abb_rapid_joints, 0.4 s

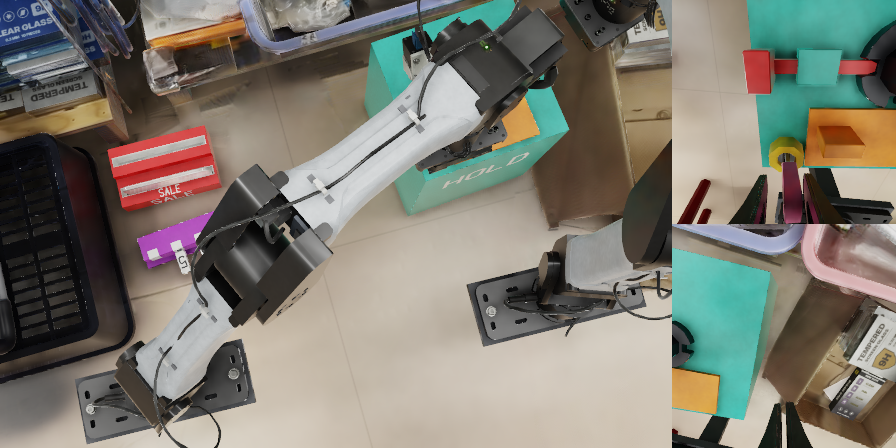R joints -18 91 75 -68 -5 -38, 292 -330 322, 13 5 -99, 34 -94 0, 5. L joints -63 129 120 -81 1 -70, 195 -139 283, -2 1 -100, 12 -99 -1, 27. Camera -8 36 1157, 16 -4 -99, -23 -97 0
T_ROB_R: MoveAbsJ [-18.4,90.7,75.3,-68.2,-5.3,-38.2], vmax, fine, tool0;
T_ROB_R: g_MoveTo 5.1;
T_ROB_L: MoveAbsJ [-63.4,129.5,119.6,-81.0,0.5,-70.1], vmax, fine, tool0;
T_ROB_L: g_MoveTo 27.3;

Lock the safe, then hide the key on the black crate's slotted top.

T_ROB_R: g_MoveTo 4.9;
T_ROB_L: MoveAbsJ [-63.4,128.4,117.8,-79.5,0.6,-70.1], vmax, fine, tool0;
